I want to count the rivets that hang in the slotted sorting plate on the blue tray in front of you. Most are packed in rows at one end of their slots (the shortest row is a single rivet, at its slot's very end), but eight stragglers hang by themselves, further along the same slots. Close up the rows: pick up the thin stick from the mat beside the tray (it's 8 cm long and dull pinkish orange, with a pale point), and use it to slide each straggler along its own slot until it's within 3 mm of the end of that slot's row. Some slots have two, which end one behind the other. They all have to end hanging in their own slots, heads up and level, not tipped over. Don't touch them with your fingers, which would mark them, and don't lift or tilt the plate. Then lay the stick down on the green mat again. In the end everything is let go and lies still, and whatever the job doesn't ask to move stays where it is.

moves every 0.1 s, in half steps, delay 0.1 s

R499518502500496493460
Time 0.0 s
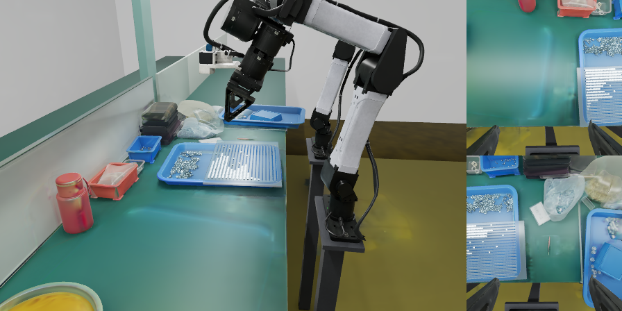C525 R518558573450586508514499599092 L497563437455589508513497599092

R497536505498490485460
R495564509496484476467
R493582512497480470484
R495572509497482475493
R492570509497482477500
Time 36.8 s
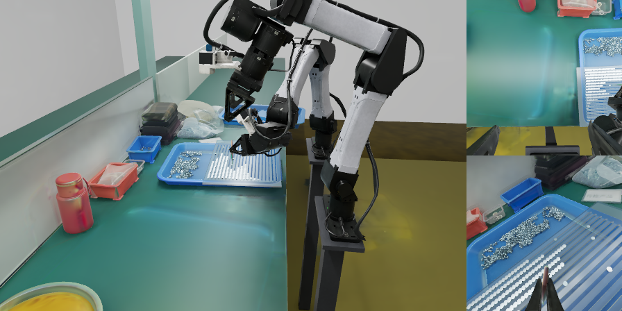C525 R498614509423538551562527574004 L497563437455589508513497599092

R499502467496494502497
R500500469496494502497
R500498469495494504497
R500498469495494504497
R501498468495494504497
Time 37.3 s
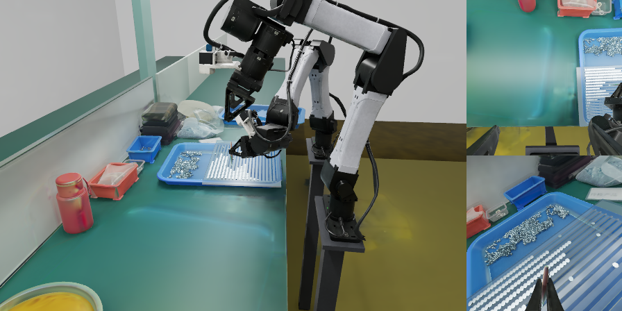C525 R498615506422538549560527575004 L497563437455589508513497599092

R501498468496494502497
R501498468496494502497
R502500473496494502497
R502500480496496502497
R503500483
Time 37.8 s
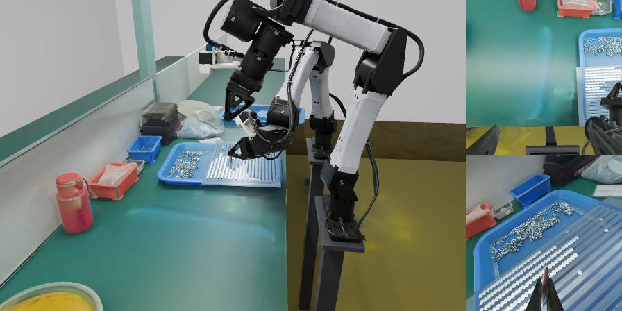C525 R497615503421538548559528576004 L497563437455589508513497599092

R504500486
R502500485
R504500486
R504500489
R502500492
R500500496
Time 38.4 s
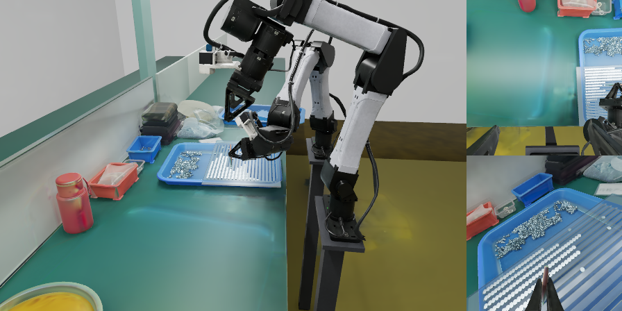C525 R497615501420538546558529576004 L497563437455589508513497599092

hold
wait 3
R501500498
R500500496
R500500496
hold
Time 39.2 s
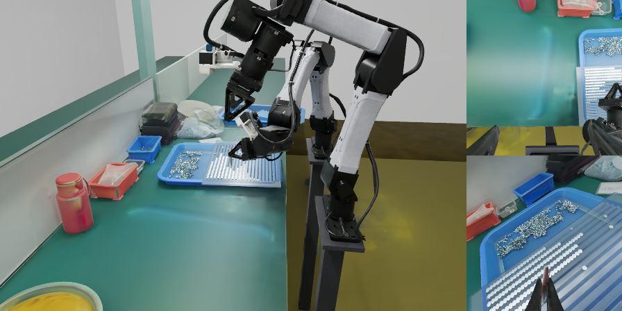C525 R497614500419538546557530576004 L497563437455589508513497599092

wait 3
R498502508
R497500512
R499500518501502498497
R501500522
R503498523
R502496527501504498497
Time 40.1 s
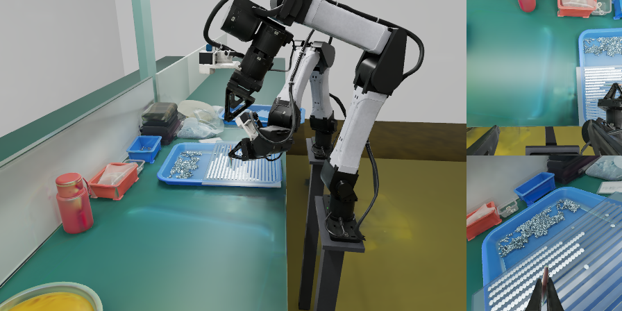C525 R497615500419538545557531576004 L497563437455589508513497599092

R503488530500504500497
R503478530497504501497
R505472531496504502497
R503468530495504504497
R504474528495504504497
